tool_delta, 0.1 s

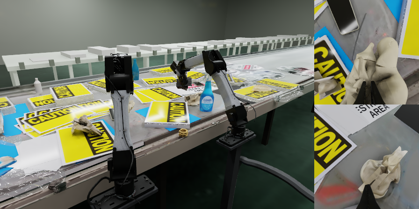R 204 426 1408, 29 74 60, 95 -17 -25, 0. L -167 384 1009, -1 96 28, 100 1 0, 10. Camera 534, 0 36 93, 100 0 0

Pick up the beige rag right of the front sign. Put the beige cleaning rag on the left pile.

R524491489501511516516 L493481484497506508490
